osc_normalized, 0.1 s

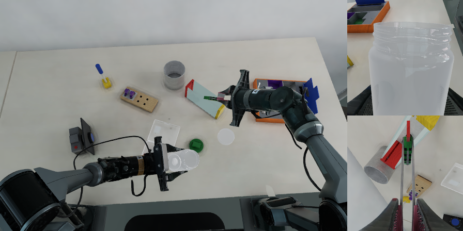R 335 -174 214, 46 46 -76, -89 22 -40, 19. L 160 -32 125, 14 -90 -42, -98 -8 -18, 63. Camera 10 -5 860, 39 -1 -92, -5 -100 -1

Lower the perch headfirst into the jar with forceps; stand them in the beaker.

[-0.021, 0.008, 0.009, -0.069, -0.043, 0.073, 0.71, 0.000, 0.000, 0.000, 0.000, 0.000, 0.000, 0.54]
